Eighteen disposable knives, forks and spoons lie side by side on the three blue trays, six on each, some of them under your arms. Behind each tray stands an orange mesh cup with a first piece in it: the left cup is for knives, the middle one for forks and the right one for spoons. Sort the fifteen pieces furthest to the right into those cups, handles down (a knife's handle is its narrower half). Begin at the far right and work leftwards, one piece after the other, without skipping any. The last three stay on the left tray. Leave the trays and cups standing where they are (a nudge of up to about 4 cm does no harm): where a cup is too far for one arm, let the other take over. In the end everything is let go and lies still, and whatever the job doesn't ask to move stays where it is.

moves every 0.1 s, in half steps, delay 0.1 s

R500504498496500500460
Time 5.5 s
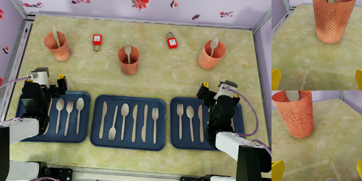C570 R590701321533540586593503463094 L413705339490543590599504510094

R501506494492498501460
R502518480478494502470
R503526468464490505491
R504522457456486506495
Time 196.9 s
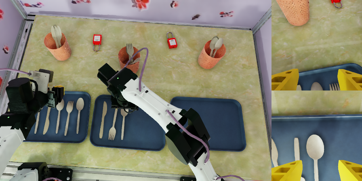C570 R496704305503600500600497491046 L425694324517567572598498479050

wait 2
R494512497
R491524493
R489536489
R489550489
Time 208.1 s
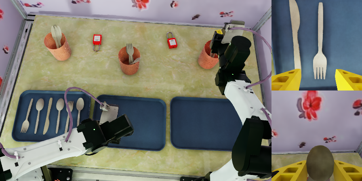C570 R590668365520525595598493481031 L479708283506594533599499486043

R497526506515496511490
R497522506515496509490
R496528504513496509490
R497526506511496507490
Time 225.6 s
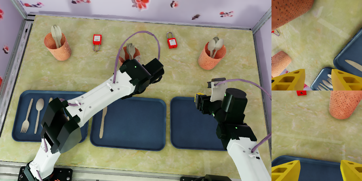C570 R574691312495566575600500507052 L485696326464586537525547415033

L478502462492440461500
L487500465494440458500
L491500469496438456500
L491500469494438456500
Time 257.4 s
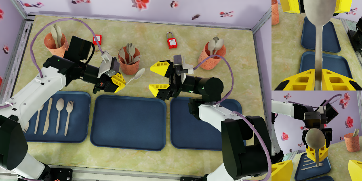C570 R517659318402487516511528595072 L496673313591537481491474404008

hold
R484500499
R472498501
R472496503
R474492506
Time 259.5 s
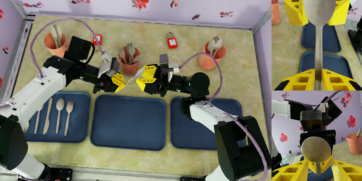C570 R506660319402488515511529595020 L496673314591538482492474404008

R502488502504502502490 L499498494
R502486502 L499498494
R502486500 L499498494
R502488500 L499498494
R502488500 L499498494
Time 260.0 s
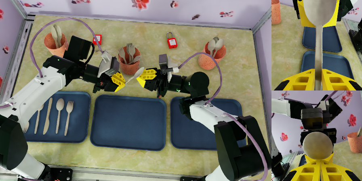C570 R506660319402488515511530595000 L496673314591538482492474404008

R502488500 L500498496
R502488500 L502498496
R502488500
R502490500
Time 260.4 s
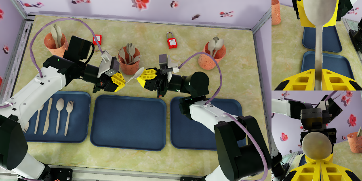C570 R506660319402488515511530595000 L496673314591538482492475404008

R502490500
R502490500
R502492500
R502492500
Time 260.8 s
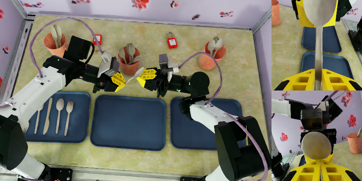C570 R506660319402488515511529595000 L496673314591537482491475404008

R502494502
R500496502
hold
L500504500
L500504500
L500504500
L500504500
R502498502500502500540 L500504500
R504498502500502500540 L500504500
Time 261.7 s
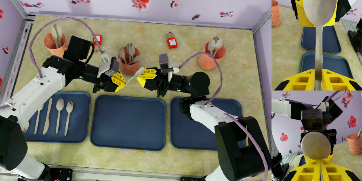C570 R507659319402487515511529595007 L496672314591536481490475404008

R502500496500498500540 L498506502
R499504492500496498517 L497508506
R497506492498496498510 L496506504
R495516490492494497500 L497500506
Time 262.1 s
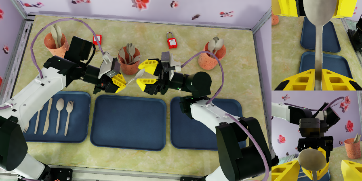C570 R507655320403485517513524596054 L497673313590538481491475404008

R493520493488494495500 L497498508
R493516493485492493500 L497498506
R493514493485492493500 L497498506
R491518491481492494500 L498498504
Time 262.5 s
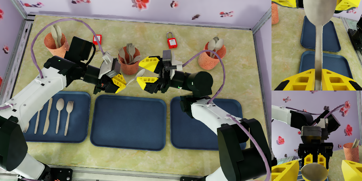C570 R507652321403483517514520597055 L497673313590539481491474404008

R491532493479492492500
R491544493475492490500
R491548493475492490500
R491548493477492490500
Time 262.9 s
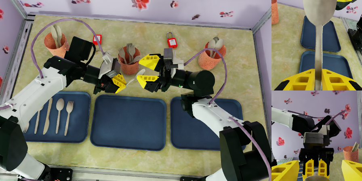C570 R507649320403482517514519597055 L497673313590539481491474404008

R491546493477492492500
R491546493477492492500
R491544493479492492500
R493542491481492492500
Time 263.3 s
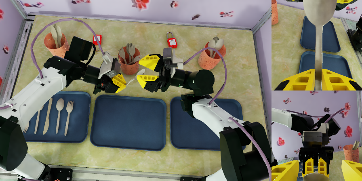C570 R507650321403483518514522597055 L497673313590538481491474404008

R495536490485492493500
R497530490490494495500
R497520494496496496500
R498512498
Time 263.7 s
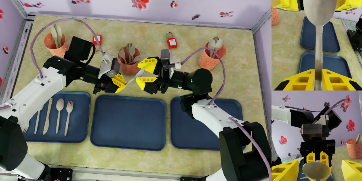C570 R506653320402487516512528595055 L497673313591538481490474404008

R500506500
R500504502
R500504502
R500504502
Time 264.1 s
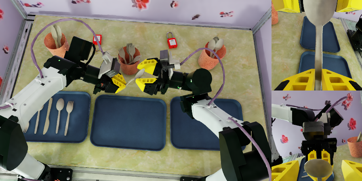C570 R506654319402487515511528595055 L497673313591538481491474404008

R500504502
R500504502
R500504502
hold
hold
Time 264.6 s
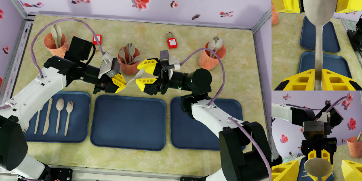C570 R506654319402488515511528595055 L497673313591538481490474404008

hold
hold
hold
hold
R504492500500500502489
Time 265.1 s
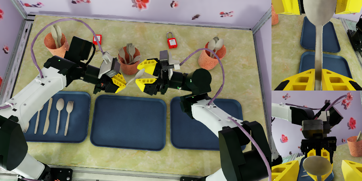C570 R506655319402488515511528595055 L497673313591538481490474404008

R508486497500500502489
R508488497500500502494
R508488497
R506488497
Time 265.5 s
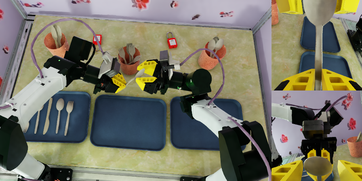C570 R506655319402488515511528595045 L497673313591538481490474404008

R506488497
R506488497500500500460
R506488497500500500460
R506488499498502502469
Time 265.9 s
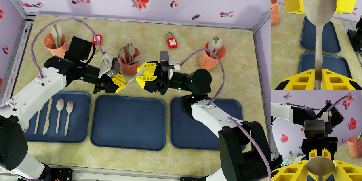C570 R506655319402488514510527596031 L497673313591538481491473404008

R506490499498502502469
R504490498498502502469
R504490498
R504490498
R502490498
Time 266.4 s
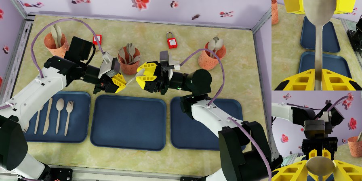C570 R506655319402488515511528595031 L497673313591537481491473404008

R502490500
R502492500
R502492500
R502492500
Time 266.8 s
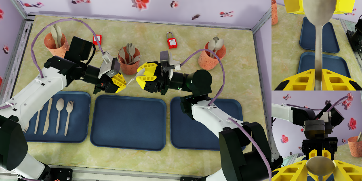C570 R506654319402487515511528595031 L497673313591537480490473404008

R502492500
R502494500
R500494500 L498502502
R500494500 L498502502
R500494500 L498502502
R500494500 L498502502
R500496500 L498502504
R500496500 L498504504
R500496500 L498504502
R500496500 L498504502
R500496500 L498504504
R500496500 L498502502
R500496502 L498502502502500502523
R500496502 L498502502500500502523
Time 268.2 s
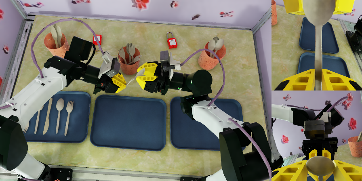C570 R506654319402487515511529595031 L497672312591537480490473404010

L498500502498500502517
R498510504 L501492494490500497500
R501516508502500496490 L502492496490500497500
R505518512501502494490 L502490496490500497500
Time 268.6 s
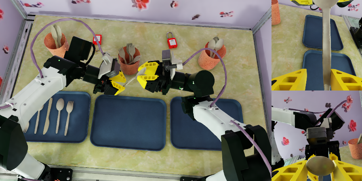C570 R507652318402486516511529595031 L496674314590540482490478403029

R524524526499510490490 L491488495490502497500
R542528540495518484490 L481484494490502497500
R557532549492526481490 L461478491490502499500
R559532551492528479490 L443472489492504499500
R559534551492528477490 L433476492489498507511
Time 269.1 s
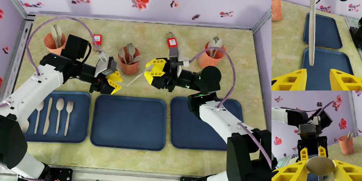C570 R515653323404491525522530593031 L492673315590541483494474404029

R561540553490530475490 L429486492485492513511
R563542551488530475490 L431502494480484522506
R565544548488530475490 L432514498478476528500
R566536546490528475490 L438518500481472534500
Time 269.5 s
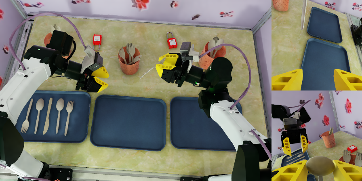C570 R525655330409501541539530587031 L480673317587547487503467406040

R566528544492528475490 L442518501481468536500
R568520542494528474490 L443518493481464536500
R568516538496526474490 L441518489481462536500
R569514536496526474490 L440522483481458536500
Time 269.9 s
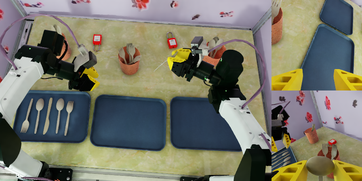C570 R537656336417511555555528578031 L471678320580560495524461411040

R569516536496524474490 L442526483481458536500
R569514536494524474490 L444530483481456536500
R568512536494524474490 L445530487485456535500
R569514536494524474490 L445530487487456535500
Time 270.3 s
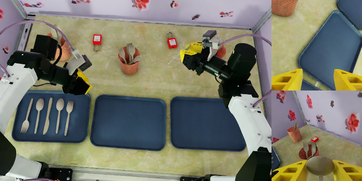C570 R548655342428519567570523568031 L462684318568574501548457423040

R569520536492524475490 L445530489489454535500
R571526536490524475490 L445530491491454537500
R572530538488524473490 L445530493491454537500
R572536542486522473490 L447530495493454537500
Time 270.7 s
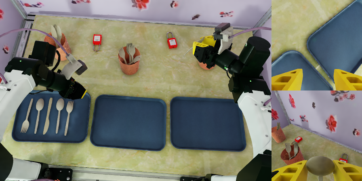C570 R559651347441525577581514557031 L454690315552585504569461440040

R572544544484522473490 L449530495495454537500
R574550544482524476490 L451530490495454537500
R574550542480524476490 L451530490495454537500
R576550541480524476490 L455532488495454537500
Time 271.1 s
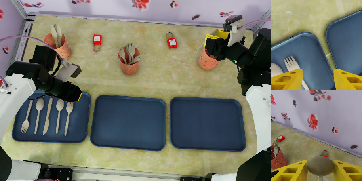C570 R571649352456533584589506544031 L445696313535594506587470460040

R578550541480526474490 L459534486495456537500
R578554539480526478490 L457528490499454536500
R576556541478528480490 L453520496501454536500
R566566544479524486490 L463526493499462532500
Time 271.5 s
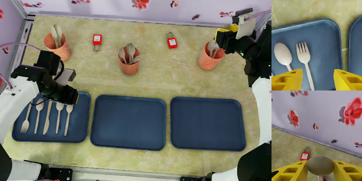C570 R582649357473540588595499530031 L438702310517598504597484481040

R557574549479520492490 L473538486495472529500
R540596539476516496490 L486546479490484523500
R527612528472512503490 L494548478487492517500
R516620517470512505490 L499534486493498511500
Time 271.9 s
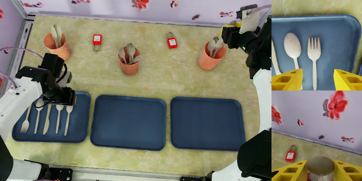C570 R589655363485545588598496519031 L434706308506600501600494495040

R509622511470510507490 L499520494499500508500
R503604506474506506490 L500512496503500506500
R498608502473504508490 L500510496503500506500
R496612498473502508490 L500510496503500506500
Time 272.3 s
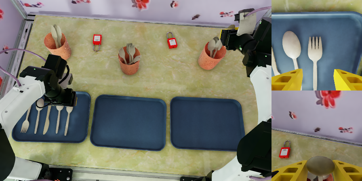C570 R592662364489551585599499513031 L434708307504600499600496496040

R494616499473502508490 L500510496503502506500
R492610497474500506490 L500508498
R490604497476498506490
R486594497478496504490
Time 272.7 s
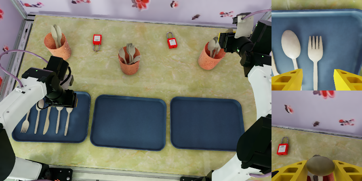C570 R593669364490555583599502510031 L434710307502600499600498495040

R486590497478496504490
R484590495478494504490
R482592496478494504490
R481592494478494504490
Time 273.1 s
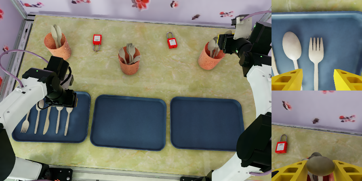C570 R593671365491557582600502510031 L434710307501600500600499495040

R481590494478494504490
R479588494478494504490
R481582494480494504490
R479578494482494504490
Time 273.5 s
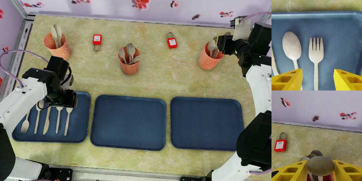C570 R593674364491558581600503509031 L434710307501600500600499495040

R479576494482494504490
R479574494482494504490
R480570496484494503490
R480570496484492503490
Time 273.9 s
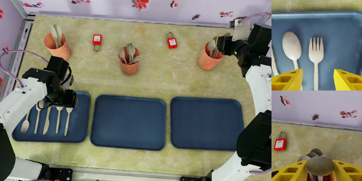C570 R593675364491559580600503509031 L434710307501600500600499495040

R482564496484494503490
R488540497490494503490
R494514497
R496498496
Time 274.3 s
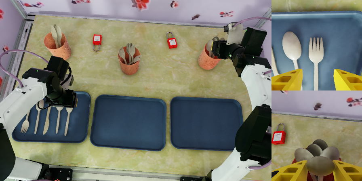C570 R591684364489564576599506510031 L434710307501600500600499495040

R496498496
R496498496
R496498496
R498498498
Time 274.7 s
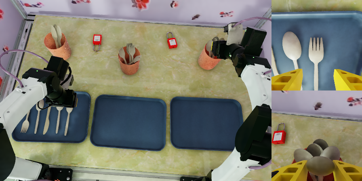C570 R591684364488564576599506511031 L434710307501600500600499495040

R500496498
R500496500
R502496500
R502494500
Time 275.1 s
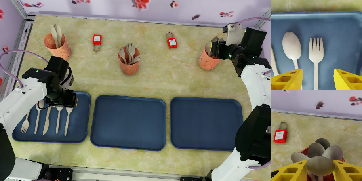C570 R591684364487565575599506512031 L434710307501600500600499495040

R502496500
R502494500
R502494502
R502494500500502498522 L496518498
R502494500502502498522 L492536499
R502494500502502498520 L492556501
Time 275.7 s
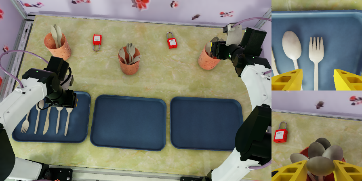C570 R590684364487565575599506512042 L434711306501600499600499495040

R504494502 L493566511
R504494502 L495562516
R504492500 L498556518
R504488496 L498544518
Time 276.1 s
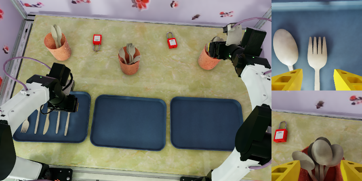C570 R590684364487565575599506512052 L433718304501600499600499495040

R505482490500502500500 L498534518
R507458471 L495530514
R510434455 L495530510
R510430455 L495528507
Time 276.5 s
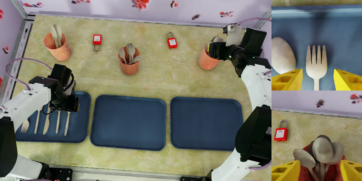C570 R590683362487566574599507512052 L433720306502600501600498495040

R505440445506504495500 L494526505
R500466434504504496500 L494526505
R493496422502506496500 L494524505
R491498426503508494500 L494524505
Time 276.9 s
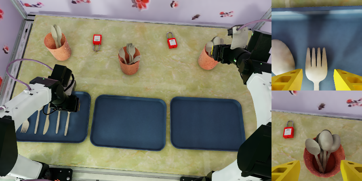C570 R589675353488565575599506511052 L434721306502600501600498495040

R490500435507510491500 L494522503
R491498445511510491500 L494522503
R483502449511508493500 L494520503
R480504454510508495500 L494520503
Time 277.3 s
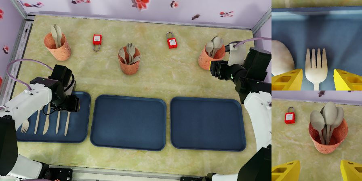C570 R587679339492567574600503509052 L434722306502600501600498495040

R478506454510508497500 L494516503
R480508456510508497500 L494512503
R480512454508508497500 L494512501498498500461
R480512456508510499500 L494512501496498500461
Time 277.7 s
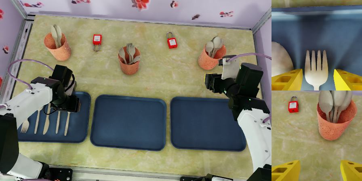C570 R582684328494567574600501508052 L433723306501600501600499495033

R478514454508508499500 L498512498496500500475
R478514454508508499500 L498510498496500500475
R476516456506506499500 L498498498496500500475
R476514462504502502500 L498490498
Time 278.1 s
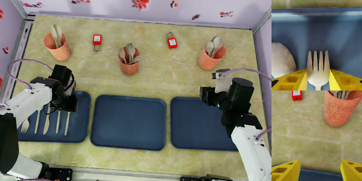C570 R578689318495568573600500507052 L433723307501600501600499495026

R484506477 L498486500
R491500491506504501500 L498472502
R496494500506504501500 L498460502
R496494502506504501500 L498452502
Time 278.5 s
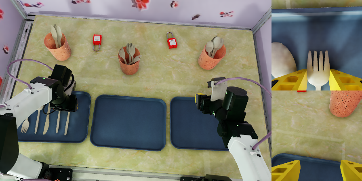C570 R575692312494569572600500508052 L433723307501600501600499495026

R498492504506504501500 L500448502
R498490504506504501500 L500454500
R499488506506504501500 L500454498
R501488508506504501500 L500452500
